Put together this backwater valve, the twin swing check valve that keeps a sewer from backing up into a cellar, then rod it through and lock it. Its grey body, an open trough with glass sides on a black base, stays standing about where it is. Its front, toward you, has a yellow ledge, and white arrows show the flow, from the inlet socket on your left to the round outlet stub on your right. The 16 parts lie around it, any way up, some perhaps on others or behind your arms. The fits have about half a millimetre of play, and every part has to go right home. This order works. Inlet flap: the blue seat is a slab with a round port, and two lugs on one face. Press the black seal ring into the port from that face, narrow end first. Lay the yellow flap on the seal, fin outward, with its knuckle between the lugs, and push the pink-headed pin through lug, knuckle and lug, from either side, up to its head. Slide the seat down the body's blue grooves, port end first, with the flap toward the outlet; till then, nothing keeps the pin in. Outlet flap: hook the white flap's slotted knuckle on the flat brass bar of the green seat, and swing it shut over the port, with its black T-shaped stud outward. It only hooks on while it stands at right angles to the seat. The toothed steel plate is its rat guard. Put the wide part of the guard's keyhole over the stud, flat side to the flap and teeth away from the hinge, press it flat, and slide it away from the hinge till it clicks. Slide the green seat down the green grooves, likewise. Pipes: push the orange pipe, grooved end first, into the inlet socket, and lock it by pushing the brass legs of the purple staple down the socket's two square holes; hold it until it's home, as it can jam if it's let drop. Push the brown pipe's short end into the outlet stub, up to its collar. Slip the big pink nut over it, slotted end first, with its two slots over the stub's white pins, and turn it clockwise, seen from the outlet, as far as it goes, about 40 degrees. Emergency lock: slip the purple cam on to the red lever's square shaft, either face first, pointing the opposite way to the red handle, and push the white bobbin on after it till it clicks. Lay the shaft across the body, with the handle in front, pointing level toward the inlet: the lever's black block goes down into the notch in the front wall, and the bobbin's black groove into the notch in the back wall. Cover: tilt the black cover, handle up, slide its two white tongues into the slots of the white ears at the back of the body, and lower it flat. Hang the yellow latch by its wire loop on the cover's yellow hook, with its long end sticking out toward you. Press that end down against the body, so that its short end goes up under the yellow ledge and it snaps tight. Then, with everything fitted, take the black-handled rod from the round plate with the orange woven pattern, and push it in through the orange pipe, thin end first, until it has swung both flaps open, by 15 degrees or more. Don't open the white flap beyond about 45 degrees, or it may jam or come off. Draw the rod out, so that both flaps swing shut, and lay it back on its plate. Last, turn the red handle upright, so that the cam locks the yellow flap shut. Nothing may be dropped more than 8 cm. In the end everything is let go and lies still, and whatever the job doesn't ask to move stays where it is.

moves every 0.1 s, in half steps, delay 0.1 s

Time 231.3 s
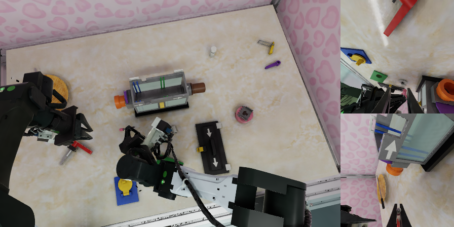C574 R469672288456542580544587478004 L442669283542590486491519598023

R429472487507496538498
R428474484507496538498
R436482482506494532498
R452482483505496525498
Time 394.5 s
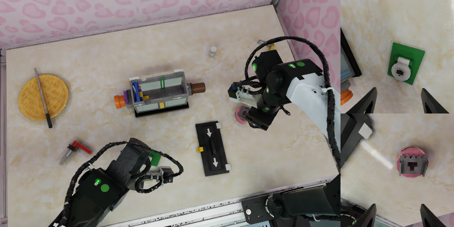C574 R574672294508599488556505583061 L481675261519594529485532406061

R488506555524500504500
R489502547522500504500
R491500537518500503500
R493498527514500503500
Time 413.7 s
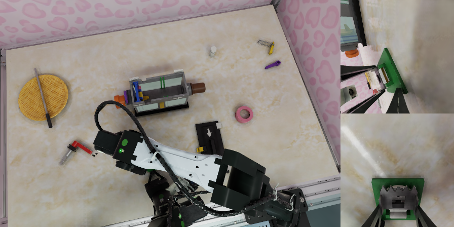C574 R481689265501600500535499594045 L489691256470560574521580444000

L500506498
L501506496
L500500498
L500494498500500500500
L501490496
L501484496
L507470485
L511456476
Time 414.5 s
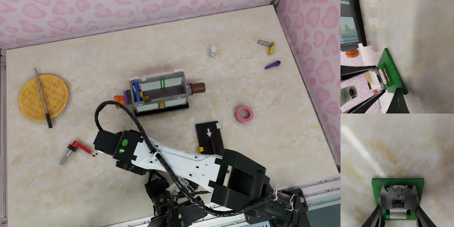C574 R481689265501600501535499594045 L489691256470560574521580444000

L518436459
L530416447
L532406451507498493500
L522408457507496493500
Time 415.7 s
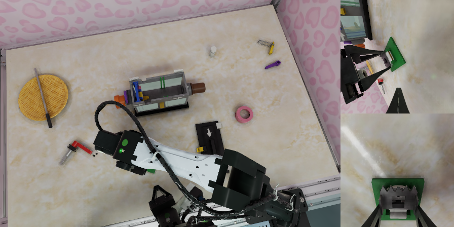C574 R481689265501600501535499594045 L493680244469562572521579442000

L501484506506502499500
L499494506
L499498504
hold
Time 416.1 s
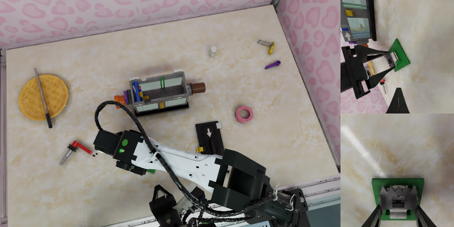C574 R481689265501600501535499594045 L493678244470561574522579443000

hold
hold
hold
R502500500500500500515
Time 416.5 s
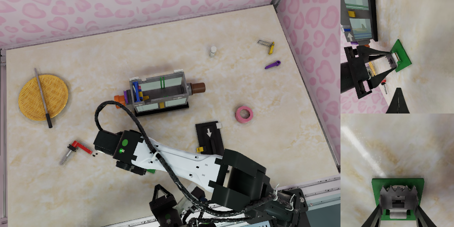C574 R481689265501600501535499594045 L494677245470560574522580444000

R500500500500500500515 L498504500
R500498500500500500511 L498504500
R496492501
R498492502
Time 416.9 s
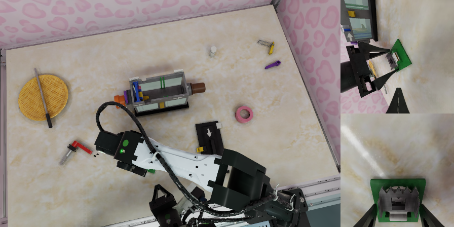C574 R482691265501600500535499594059 L493677245470560574521580444000

R498492502
R498486502
R496480501501500504500
R496470501
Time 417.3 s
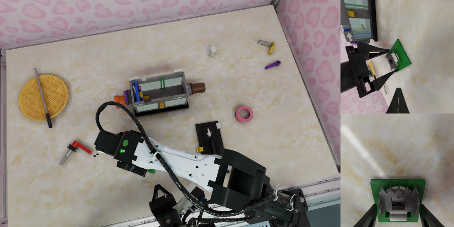C574 R482690265501600501535499594059 L493678245470560574522580444000

R498462502
R498434502
R498408502500500502500
R500420500
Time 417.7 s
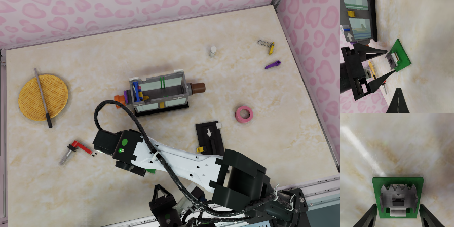C574 R481687265501600501535499594059 L493678245470560574521580444000

R507442497
R516470493
R513474494
R507474497
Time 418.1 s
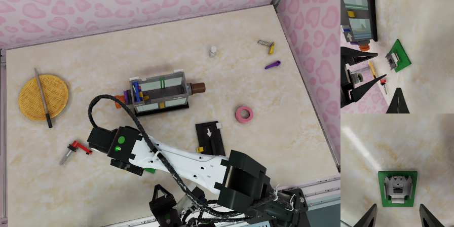C574 R481682266501600500535499594059 L493678245470560574521580444000

R505474497
R500476498
R498478500
R498486500
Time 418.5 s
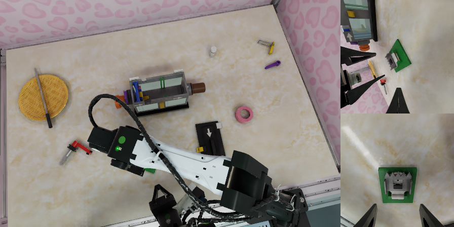C574 R481680265501600500535499594059 L493678245470560574521580444000

R498496500
hold
hold
hold
R507510495500498500530 L497482481496492487500
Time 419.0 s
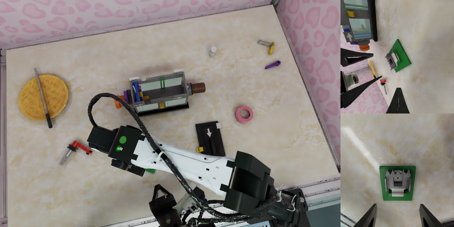C574 R481678265500600501534499594059 L493678245470560574521580444000

R516520493500498500530 L495464462493482474500
R518520493500498500515 L492446446491476462500
R509514498 L491438437488470455500
R498508502 L492436435486466455500
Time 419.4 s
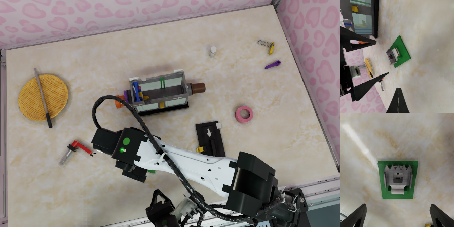C574 R484680264502600500534499594088 L493672240474564572532577444000

R498508502 L492440435484464454500
R500508500 L490442435484464454500
R502508498 L486442432482464454500
R502506498 L486440432482464456500
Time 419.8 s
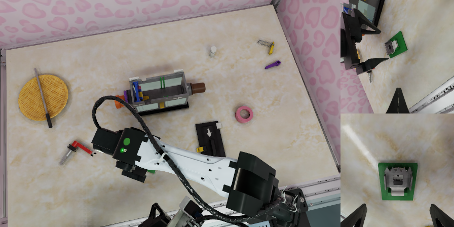C574 R484680265501600501533499594088 L492663232481572566556564447000

R502504500 L486438432482464456500
L486440432482464456500
L486440434482464456500
L483440436482462456500
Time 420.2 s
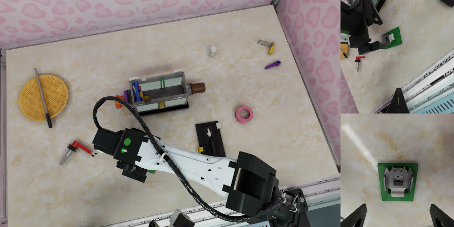C574 R484681264500600501533499594088 L492653223490580560575545452000

L483442440482462456500
L479446449481462458500
L474450456481462458500
L463452469483462460500
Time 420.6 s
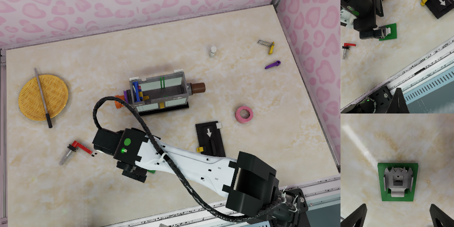C574 R484681264500600501533499594088 L490644215501584554589523462000

L455452477485462461500
L441460501489464472500
L429470521491464482500
L420480534494468491500
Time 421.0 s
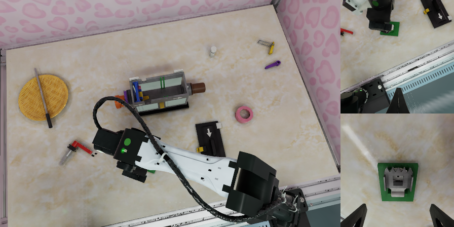C574 R484681264500600501533499594088 L483637214510585551597503476000

L441492524494476499500
L436500527495482505500
L433504534497484507500
L421508544497482507500
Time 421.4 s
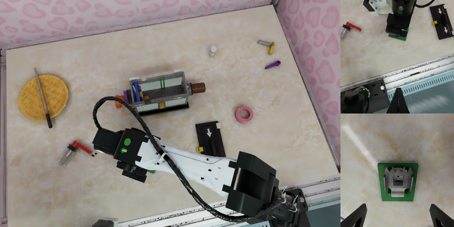C574 R484681264500600501533499594088 L475634219511585551599495488000

L442504526497492507500
L446502527497496507500
L447504533495496507500
L437506545495492503500
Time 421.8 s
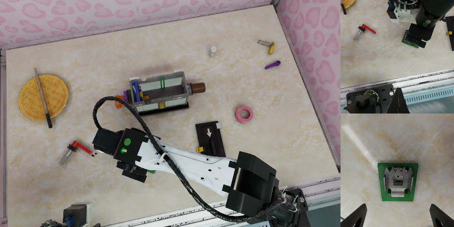C574 R484681264500600501533499594088 L462634227502585553600497501000

L464504528
L474502528496508497500
L479504537496510497500
L460502552497500493500
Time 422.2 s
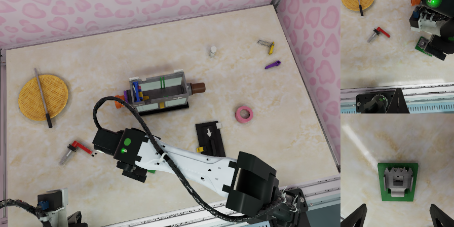C574 R484681264500600501533499594088 L450635233494585552599499512000

L484496540499510492500
L492494545502516490500
L492494555504518489500
L469492567506506489500
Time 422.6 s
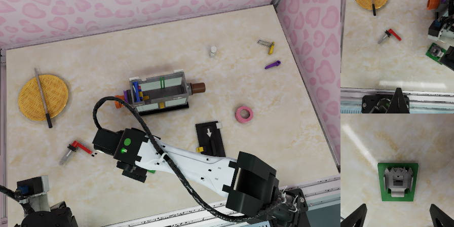C574 R484681264500600501533499594088 L441636238489586549598500522000

L489490557510514490500
L492488566510518490500
L480488574512512490500
L461486580514502490500
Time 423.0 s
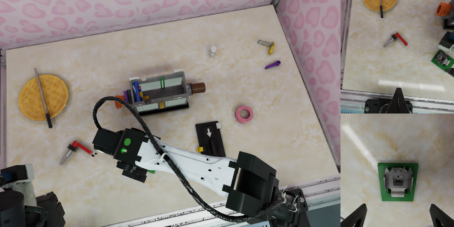C574 R484681264500600501533499594088 L433637244488587547596499527000

L479482571516508493500
L485474570520510493500
L484468566521508494500
L475466567521504494500
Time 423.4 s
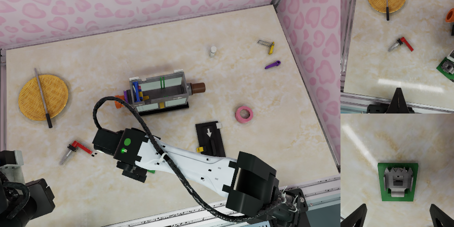C574 R484681264500600501533499594088 L427639249488589544595498531000

L476464565523502496500
L487462559523506496500
L490462553523506498500
L490460551523506498500
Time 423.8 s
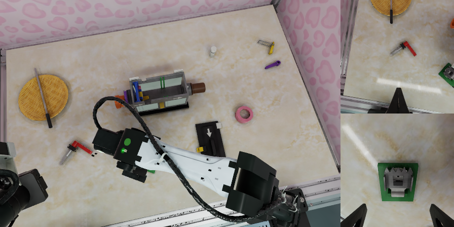C574 R484681264500600501533499594088 L422640254488590543594496534000

L489460551523504498500
L489462549523504498500
L489462549523502498500
L489462549523502498500
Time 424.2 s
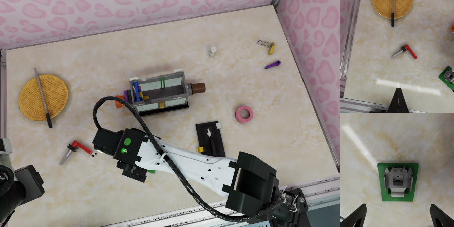C574 R484681264500600501533499594088 L420640256488589543593496535000

L492462545520504500500
L496462542520504500500
L499462538520506500500
L499462536520506500500
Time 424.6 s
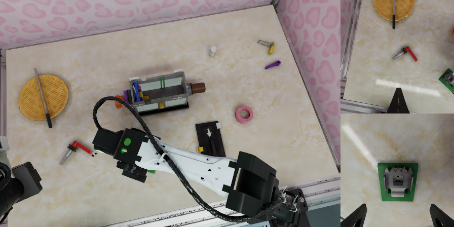C574 R484681264500600501533499594088 L419640257487589544593495536000

L499462536520506500500
L499462536520506500500
L500470531518504499500
L502482521512504500500
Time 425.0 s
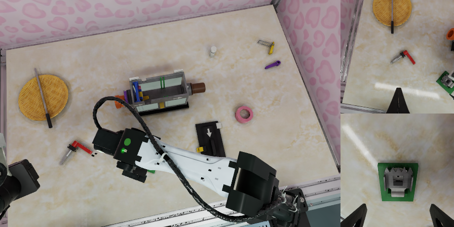C574 R484681264500600501533499594088 L419637260488587548593493535000

L502492511506502499500
L501496504
hold
hold
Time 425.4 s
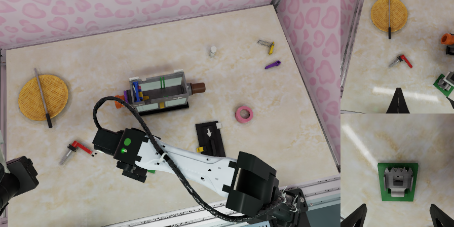C574 R484681264500600501533499594088 L419635262489585552594492533000

hold
R500512500
R498526500
R498540500
R496544501
R493536503
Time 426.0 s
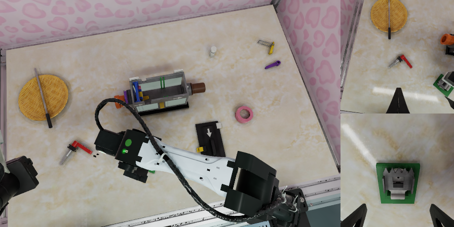C574 R484683264501600500533499594088 L419635262489585552594492533000

R493536503
R494538501
R498540500
R498542500
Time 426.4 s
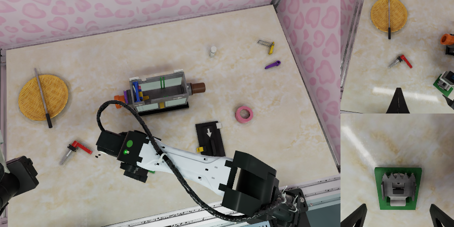C574 R484686264499600501533499594088 L419635262489585552594492533000

R498542500
R500540500
R502544500499500494500
R502548498499500494500
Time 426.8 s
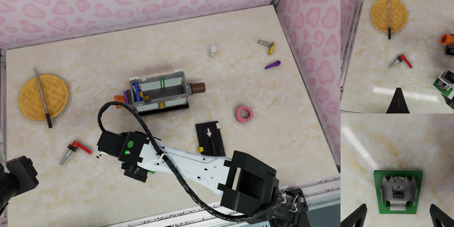C574 R483687265498600502533499594088 L419635262489585552594492533000

R502546498497500493500
R506544499498500491500
R506542499498500491500
R504540499498500491500
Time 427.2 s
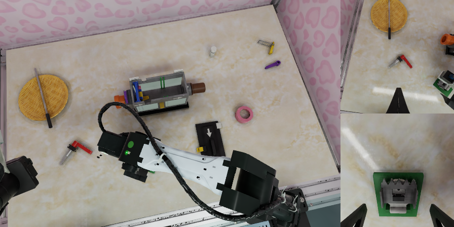C574 R483688265497600502533499594088 L419635262489585552594492533000

R504538499498500491500
R504538499498500491500
R502532498499500494500
R500514500
R497500504
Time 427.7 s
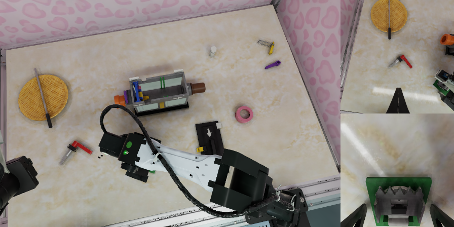C574 R484693264502600500533499594088 L419635262489585552594492533000

R497500504
R497500504
R496500501
R498500502
R497500504
R497500504
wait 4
R509500498
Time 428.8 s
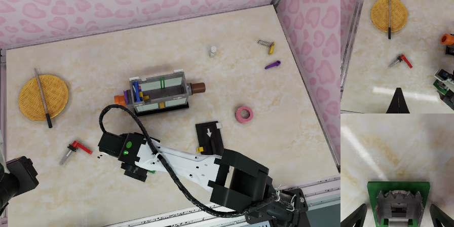C574 R482693265499600501533499594088 L419635262489585552594492533000

R509500498
R509500498
R507500495
R505500495
R505500495
R507500497
R507500497
R507500497
R507500497
R505500497
R505500497
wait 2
